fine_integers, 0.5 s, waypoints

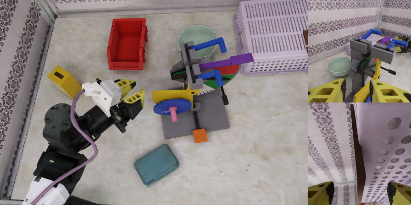R 470 -388 86, 86 49 -11, -11 -2 -99, 59. L 282 147 280, 72 -69 -9, -69 -72 2, 26. Camera -2 15 853, 40 14 -91, 6 -99 -13
47021,-38838,8572,-14856,8993,-7600,5855,28240,14736,27983,18652,-7337,16876,2580

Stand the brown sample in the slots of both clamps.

47123,-38813,9103,-14850,8761,-7910,5707,28322,14757,28027,18580,-7395,16952,2600
